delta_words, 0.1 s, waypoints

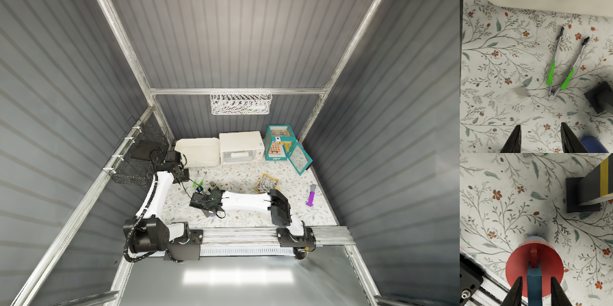R -117 768 247, -21 93 30, 76 -3 65, 29. L -283 707 387, -6 94 33, 98 0 18, 36. Camera 882, -1 77 63, 100 1 0

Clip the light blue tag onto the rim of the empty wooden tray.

R left 1 down 1 near 2 tipnear 1 tipleft 2 close 1 L right 0 tipaway 0 close 1
